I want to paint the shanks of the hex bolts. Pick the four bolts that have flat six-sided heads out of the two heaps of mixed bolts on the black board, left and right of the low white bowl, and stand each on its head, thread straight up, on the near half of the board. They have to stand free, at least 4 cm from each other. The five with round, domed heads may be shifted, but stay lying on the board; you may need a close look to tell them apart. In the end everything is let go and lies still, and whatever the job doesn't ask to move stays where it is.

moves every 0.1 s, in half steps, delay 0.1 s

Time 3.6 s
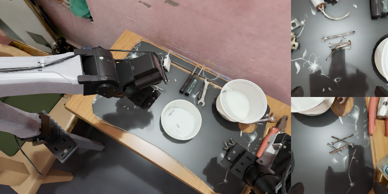C570 R574625246525591532578501438092 L499625301527592530576498435092

R502508501 L500502507505496503500
R502506501 L501502506
R503504499 L502498504
L502496504
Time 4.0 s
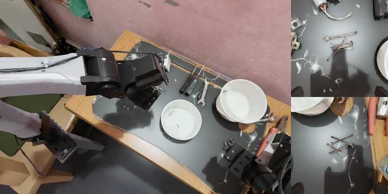C570 R574626247526591531578500437092 L499626301526592531577500436092

L503494502
L502494501
L502494501
L503494499
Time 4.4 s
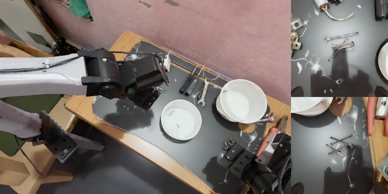C570 R574626247526591531577499437092 L499626301525591532577501436092

L503494499
hold
hold
hold
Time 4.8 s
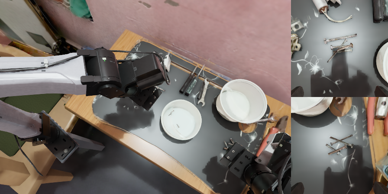C570 R574626247526591531577499437092 L500625302526591532577501436092

hold
L497502498
L497502498
hold
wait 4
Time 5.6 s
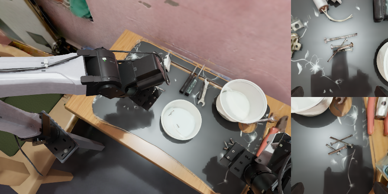C570 R574626247526591531577499437092 L500626301526591532577501436092

R499506504497484498460 L501510506498510503460
R502510508493470496460 L505518510496520507460
R501514513492456495460 L509526515493530510460
R499516516492446495465 L512528518493536510463
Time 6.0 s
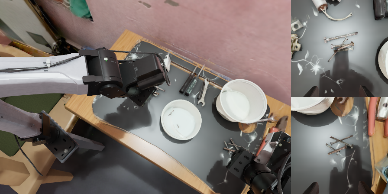C570 R574627247526592531581497441048 L499627302524592531575503433048

R501514517493440496475 L515524517492540509474
R500512519493438496492 L520522513491542506491
R499512521495436497500 L523520513491542506500
R496508524495436497500 L522522514491544506500
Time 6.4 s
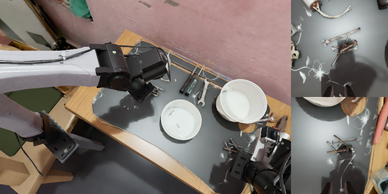C570 R575631247520593530594491466018 L500632305520595524562506422016

R500504526498436496500 L520524513491544506500
R500500529499436494500 L517524514491544506500
R503494533501436496500 L516526513490544508500
R504490534501436496500 L517526511488544507500
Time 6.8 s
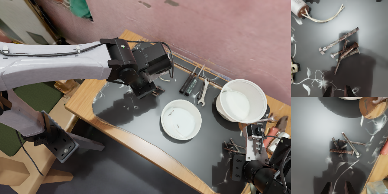C570 R575635249513595529599488494018 L502636309519597518547508412016

R501490532501436496500 L512526508487544508500
R498494525498436496500 L508528505487544508500
R496498521497436498500 L502530501487540513500
R495500518496436499500 L498534496485538516500
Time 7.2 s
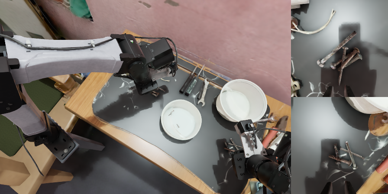C570 R576636252509595530596484521018 L504640311516598512530507405016

R495500516493436500500 L494536491484528513500
R493500515493436500500 L490536489485518512500
R491500513493436500500 L488524490486510507500
R491502511493436500500 L491514492488506504500
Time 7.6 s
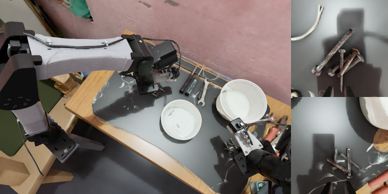C570 R577638255505596527586482548018 L504646311510599508520506402016

R492504509492436502500 L494506494490506501500
R492504509492436502500 L497502493491504499500
R492504509491438503500 L497504493491504499500
R490504505491438503500 L497504493491504499500
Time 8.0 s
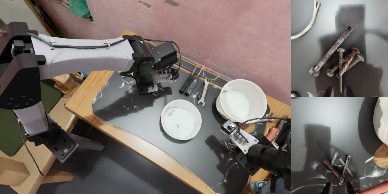C570 R578640257501597523569482570018 L504646311510599507519505402016

R488506504491438503500 L496504495493504500500
R486508500490438505500 L496504495
R485508497488438507500 L498502496
R483508496486438507500
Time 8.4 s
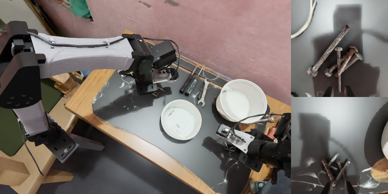C570 R579642258499598519550484585018 L504646310510599504518502402016

R481510492486452510500
R480510490488466511500
R481512485488478511500
R482510488490484512500
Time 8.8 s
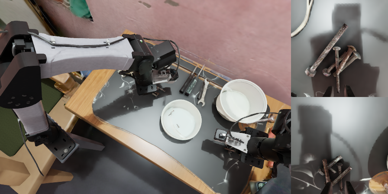C570 R579645258495599513532489594018 L503646310510599503517501401016

R485510490490488512500
R487504491492490512500
R487498491493492510500
R484494492495492508500
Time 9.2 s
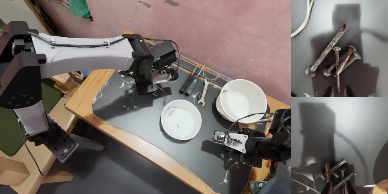C570 R579647258494599511529491595018 L503646310510599503517501401016

R484494492495494508500
R487494491495494508500
R487494491495494508500
R487494494496496509500
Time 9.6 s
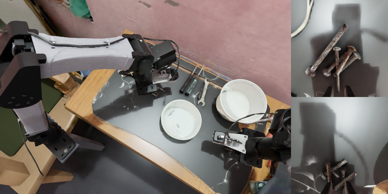C570 R578647258494599510528492596018 L503646310510599503517501401016

R487498494496496509500
R489500495497498508500
R492502497
R496500499
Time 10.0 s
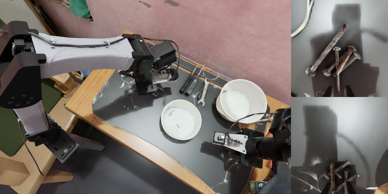C570 R577647257490599508526495596018 L503646310510599503517501401016

hold
hold
hold
hold
